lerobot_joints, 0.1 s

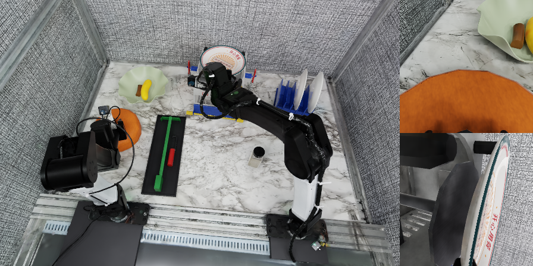R joints 43 114 92 -8 39 -71, 483 -11 231, 92 -2 -39, 39 0 92, 5. L joints 17 86 12 50 -1 0, 332 404 74, 87 26 -42, 29 -96 -1, 50. Camera -161 22 871, 51 3 -86, 9 -100 1
{"right_j1.pos": 42.7, "right_j2.pos": 114.4, "right_j3.pos": 91.6, "right_j4.pos": -7.6, "right_j5.pos": 39.2, "right_j6.pos": -70.6, "right_grip.pos": 5, "left_j1.pos": 16.5, "left_j2.pos": 86.5, "left_j3.pos": 11.6, "left_j4.pos": 49.9, "left_j5.pos": -1.1, "left_j6.pos": 0.1, "left_grip.pos": 53}

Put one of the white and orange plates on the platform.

{"right_j1.pos": 42.7, "right_j2.pos": 115.3, "right_j3.pos": 89.3, "right_j4.pos": -4.0, "right_j5.pos": 38.8, "right_j6.pos": -70.6, "right_grip.pos": 0, "left_j1.pos": 16.5, "left_j2.pos": 86.5, "left_j3.pos": 11.6, "left_j4.pos": 49.9, "left_j5.pos": -1.1, "left_j6.pos": 0.1, "left_grip.pos": 53}
